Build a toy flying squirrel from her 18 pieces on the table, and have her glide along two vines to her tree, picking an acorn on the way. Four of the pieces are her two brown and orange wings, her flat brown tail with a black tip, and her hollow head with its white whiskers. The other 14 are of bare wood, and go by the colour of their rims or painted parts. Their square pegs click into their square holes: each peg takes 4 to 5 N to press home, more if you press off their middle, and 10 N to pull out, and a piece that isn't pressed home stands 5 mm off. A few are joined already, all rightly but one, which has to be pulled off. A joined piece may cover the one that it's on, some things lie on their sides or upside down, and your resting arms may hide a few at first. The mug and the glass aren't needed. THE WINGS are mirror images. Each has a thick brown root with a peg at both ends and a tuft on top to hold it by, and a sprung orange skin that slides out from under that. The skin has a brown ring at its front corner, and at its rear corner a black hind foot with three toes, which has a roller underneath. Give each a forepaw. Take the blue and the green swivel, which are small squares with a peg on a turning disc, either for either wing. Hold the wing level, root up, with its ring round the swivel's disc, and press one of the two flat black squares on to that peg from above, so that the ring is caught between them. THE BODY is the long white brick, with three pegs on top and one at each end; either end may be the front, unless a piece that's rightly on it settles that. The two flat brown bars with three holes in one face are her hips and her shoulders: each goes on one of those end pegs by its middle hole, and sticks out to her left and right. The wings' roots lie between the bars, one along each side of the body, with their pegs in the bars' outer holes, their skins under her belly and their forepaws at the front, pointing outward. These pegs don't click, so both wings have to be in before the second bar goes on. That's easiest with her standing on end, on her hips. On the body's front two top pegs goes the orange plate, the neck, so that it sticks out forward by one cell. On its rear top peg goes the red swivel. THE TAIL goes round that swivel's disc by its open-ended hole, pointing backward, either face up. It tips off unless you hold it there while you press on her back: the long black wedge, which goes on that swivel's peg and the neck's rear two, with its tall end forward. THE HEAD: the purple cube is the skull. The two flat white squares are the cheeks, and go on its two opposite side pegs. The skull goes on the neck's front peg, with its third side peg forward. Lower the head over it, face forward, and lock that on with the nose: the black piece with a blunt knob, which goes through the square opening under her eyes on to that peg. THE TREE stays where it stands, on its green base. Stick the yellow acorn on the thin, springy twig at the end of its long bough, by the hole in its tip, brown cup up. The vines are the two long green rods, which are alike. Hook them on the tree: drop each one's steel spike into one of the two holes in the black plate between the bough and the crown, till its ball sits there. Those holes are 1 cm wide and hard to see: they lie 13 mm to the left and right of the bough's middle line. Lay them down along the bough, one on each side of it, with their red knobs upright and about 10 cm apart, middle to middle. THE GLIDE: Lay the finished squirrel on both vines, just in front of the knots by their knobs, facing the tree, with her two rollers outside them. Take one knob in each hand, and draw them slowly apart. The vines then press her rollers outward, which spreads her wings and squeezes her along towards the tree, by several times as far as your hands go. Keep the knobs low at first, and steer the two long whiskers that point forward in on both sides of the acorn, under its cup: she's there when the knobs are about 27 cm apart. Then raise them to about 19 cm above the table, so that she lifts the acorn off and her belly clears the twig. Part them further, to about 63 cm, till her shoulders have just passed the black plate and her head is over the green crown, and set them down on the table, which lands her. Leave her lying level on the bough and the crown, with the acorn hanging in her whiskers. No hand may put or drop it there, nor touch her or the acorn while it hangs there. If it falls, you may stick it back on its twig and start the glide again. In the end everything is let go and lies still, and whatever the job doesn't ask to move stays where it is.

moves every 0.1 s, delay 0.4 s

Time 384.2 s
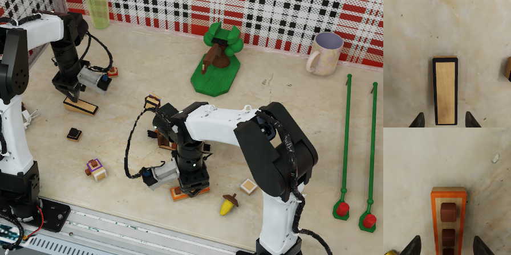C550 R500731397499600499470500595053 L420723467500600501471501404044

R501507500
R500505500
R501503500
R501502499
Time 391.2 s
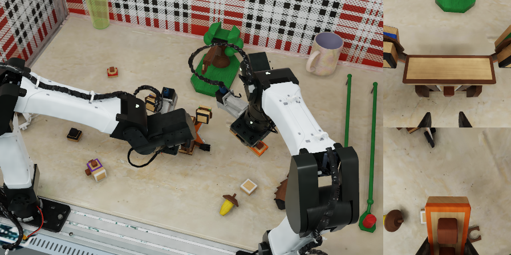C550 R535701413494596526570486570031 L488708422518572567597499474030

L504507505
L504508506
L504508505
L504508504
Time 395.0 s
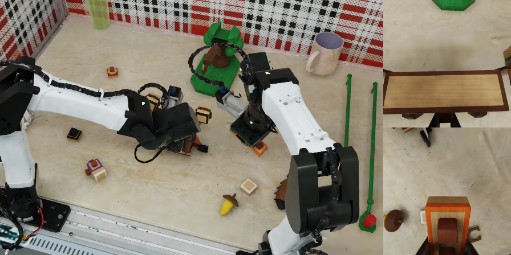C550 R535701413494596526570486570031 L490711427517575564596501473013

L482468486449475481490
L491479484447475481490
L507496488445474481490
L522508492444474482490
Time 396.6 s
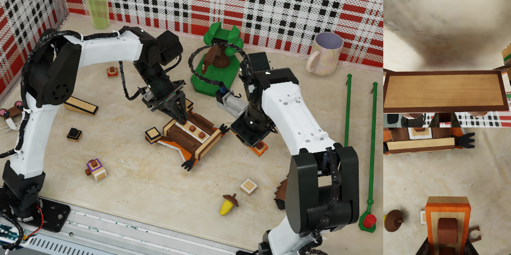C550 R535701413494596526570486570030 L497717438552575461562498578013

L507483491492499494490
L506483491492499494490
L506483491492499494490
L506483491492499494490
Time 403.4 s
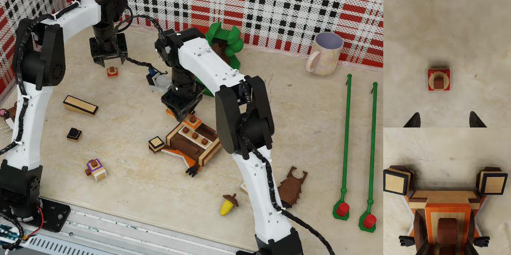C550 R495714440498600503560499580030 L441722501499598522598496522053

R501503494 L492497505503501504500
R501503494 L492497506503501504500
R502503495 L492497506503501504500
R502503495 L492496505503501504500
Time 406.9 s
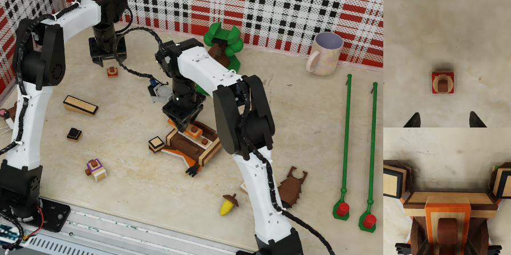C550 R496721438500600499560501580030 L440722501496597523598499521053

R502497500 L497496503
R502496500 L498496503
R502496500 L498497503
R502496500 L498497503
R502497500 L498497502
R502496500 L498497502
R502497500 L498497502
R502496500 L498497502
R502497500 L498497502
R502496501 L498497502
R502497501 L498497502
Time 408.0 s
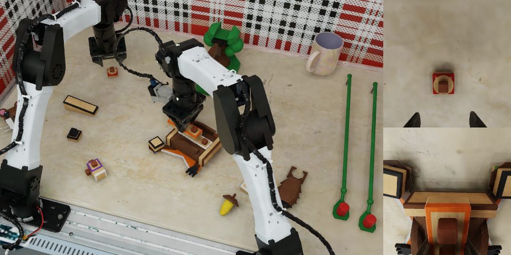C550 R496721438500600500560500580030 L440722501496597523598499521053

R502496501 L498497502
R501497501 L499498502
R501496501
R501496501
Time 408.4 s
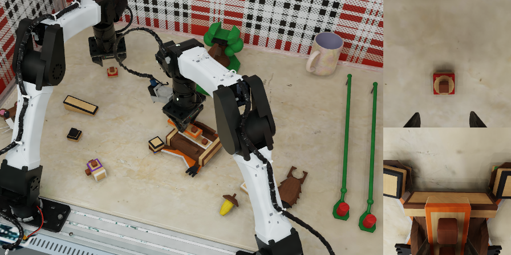C550 R496721438499600500560500580030 L439722502495597523598500521053

R501496501
R501496501
R501497501
R501494502
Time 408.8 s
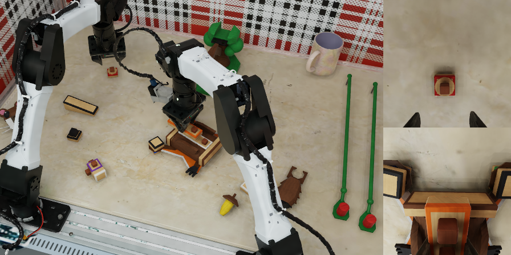C550 R496721438499600500560500580030 L439721502495597524598500521053

R500492502
R499487503
R498483504
R498486504
R500495502
R502503499
R503506499
R502506499
R502504501
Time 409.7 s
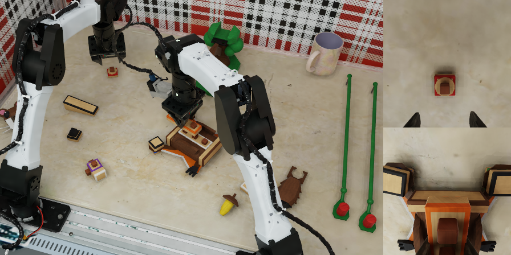C550 R496717439499600502560500580030 L439721502495597524598500521053

R501501503
R500499504
R500498504
R500497504
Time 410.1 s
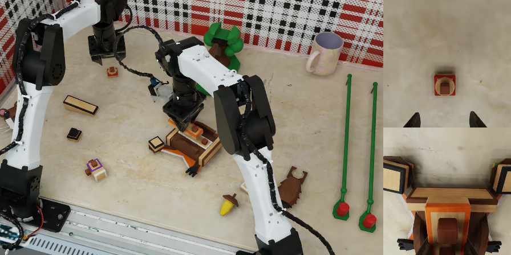C550 R497720437500600499560501580030 L439721502495597524598500521053

R500497503
R501497503
R501496503
R501496503
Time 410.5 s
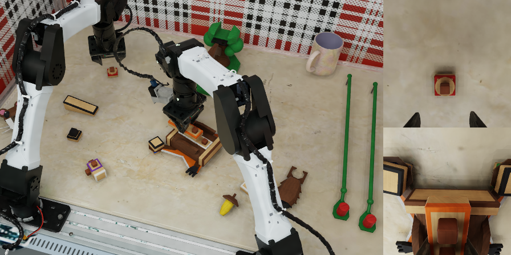C550 R497721437500600499560501580030 L439721502495597524598500521053

R501496503
R501496503
R501496503
R500496503
R500496502
R499496502
R499496502
R500496502
R500496502
R500496502
R499497502
R499497502
R499496502
R499496502
R499496502
R499496502
R499496502
R499497502
R499494503
R499492503
R498488505
R496484506
R498491503
R501501499
R504511496497500499490
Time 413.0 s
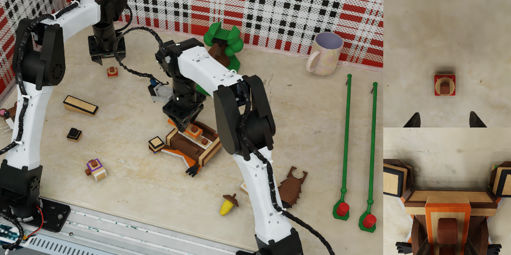C550 R496720438499600500560500580030 L439721502495597524598500521053

R504514495497500499490
R504513495
R502509499
R501506501
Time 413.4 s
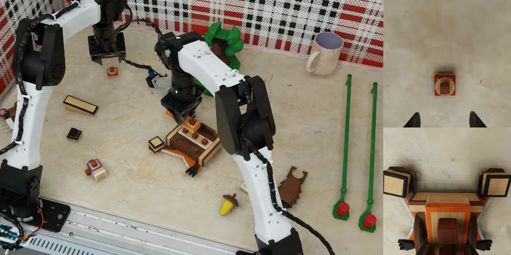C550 R495716440498600503560499580030 L439721502495597524598500521053

R501504501
R502503500
R502501500
hold
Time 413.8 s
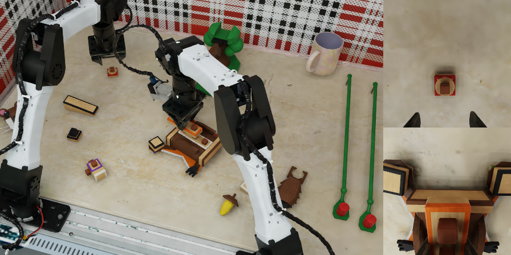C550 R496719438499600500560500580030 L439721502495597524598500521053

hold
R502501500
R502501500
hold
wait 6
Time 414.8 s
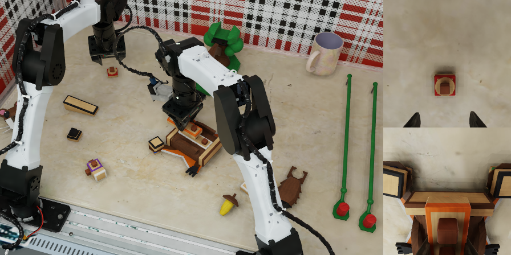C550 R496720438499600501560500580030 L439721502495597524598500521053

hold
R500500500
R500501500
R500502500
R500502500
R499504500
R499505501
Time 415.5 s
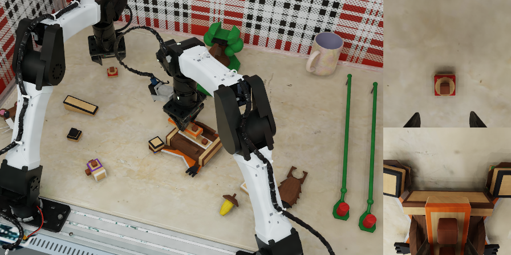C550 R497720438499600500560500580030 L439721502495597524598500521053

R501517497497500498490
R503528492494500497490
R505537489491500495490
R507546484489500494490
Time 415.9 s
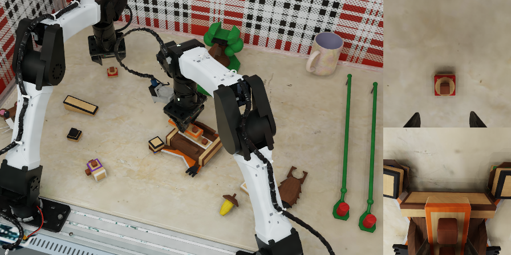C550 R497721438499600500560500580030 L439721502495597524598500521053

R508547483487500493490
R509548482487500493490
R508547482487500493490
R509547482487500493490
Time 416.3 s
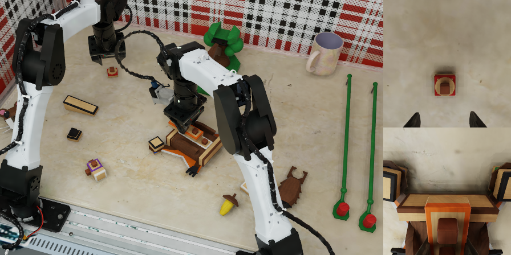C550 R497723438499600501560500580030 L439721502495597524598500521053

R506532488490500495490
R502517494495500497490
R500507498497500498490
R498498502500500500490
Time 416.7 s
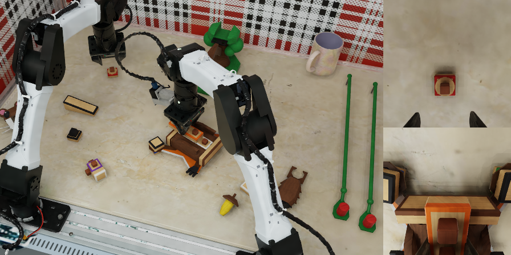C550 R497724438499600501560500580030 L439721502495597524598500521053

R498498502
R497499503
R497499503
R497499503
R498499503
R497499503
R497499503
R497499503
R498499503
R498499503
R498499502
R498500502
R498500502
R498500502
R498500502
R498500502
R498500502
R499502501
R499503499
R500504498
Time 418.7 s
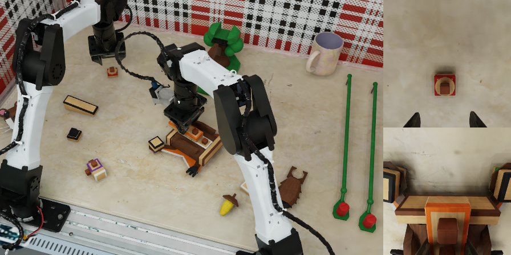C550 R497723438499600501560500580030 L439721502495597524598500521053

R500504498
R500504498
R500504498
R500504498
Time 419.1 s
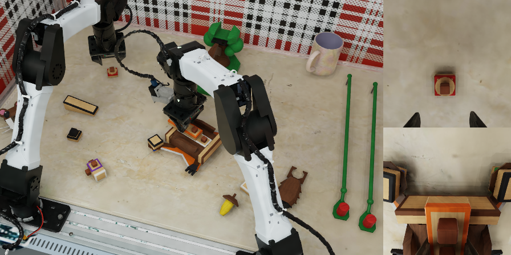C550 R496722439498600502560499580030 L439721502495597524598500521053

R500503499
hold
hold
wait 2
R500500500 L500503501
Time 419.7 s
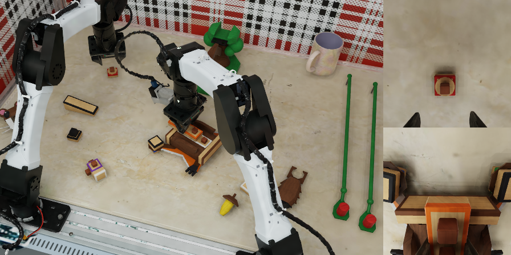C550 R496723439499600501560500580030 L439721502495597524598500521053

L499507502
L499516505
L498523507
L498523507
L497523505
L496520505
L496518505
L497516504
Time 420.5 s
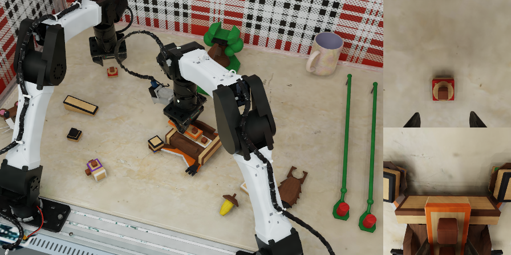C550 R496723439499600501560500580030 L439724503495597524598500521053

L497515503
L497515503
L497515503
L497515502
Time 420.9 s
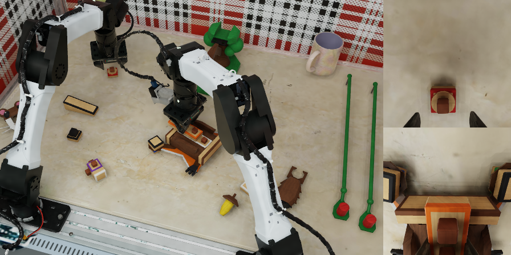C550 R496723439499600501560500580030 L439728505495597524598500521053

L497514501
L497513501
L497511500
L496510500
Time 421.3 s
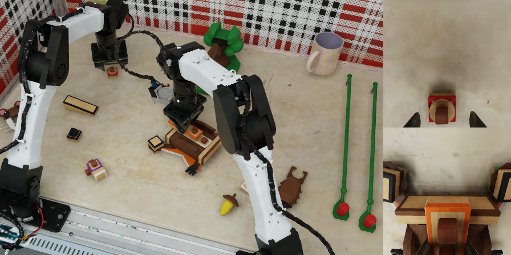C550 R496723439499600501560500580030 L439731506495597525598500521053

L496509499
L497508499
L497508499
L497508499
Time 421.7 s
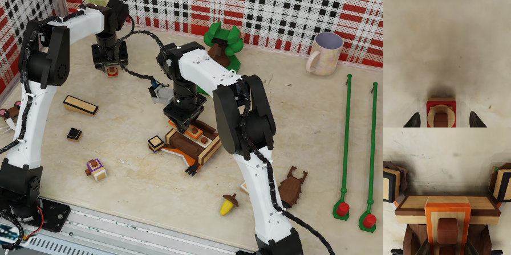C550 R496723439499600501560500580030 L439732506495597525598500521053

L497508499
L497508499
L497508499
L497507498
L498505499
L500503499
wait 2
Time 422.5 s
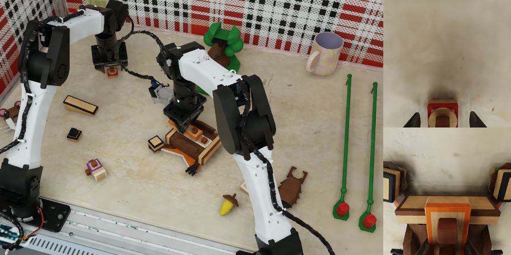C550 R496723439499600501560500580030 L438734506495597525598500521053

L500502499
L500502499
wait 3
R500499500501500500514 L500501500500500499460
R500499500501500500514 L500501500500500499460
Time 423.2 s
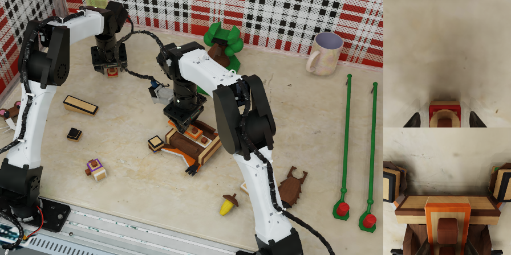C550 R496723439499600501560500580030 L438734506495597524598500521053

R500499500501500500513 L500501500500500499465
L500501499500500499470
L500501499500500499470
L500501499500500499470
R501494500
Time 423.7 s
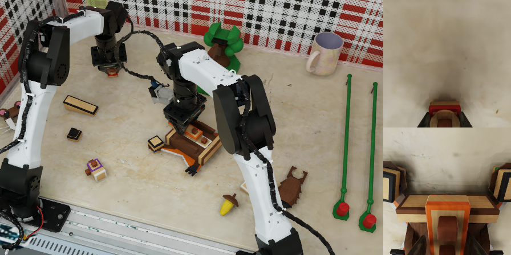C550 R496723439499600501560500580043 L438734506495597524598500521030

R501489499
R502476498 L500493499
R502463498 L500486499
R516456491503507501500 L505469494499505500490
R531455482505514502500 L510453488499510500490
R550463472507522503500 L521439477499520500490
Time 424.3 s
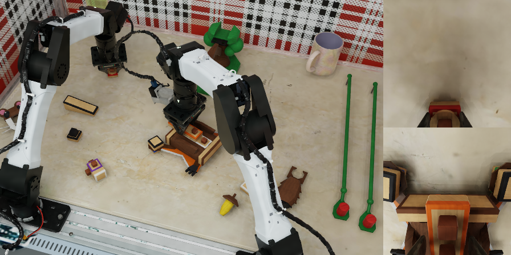C550 R496722439499600501560500580043 L438734506495597524598500521030

R560469472510528503500 L531432467498528500490
R562480476513531504500 L543436454498538500490
R559487482516532505500 L553445448499546499490
R558492484517532505500 L555460440498551500490
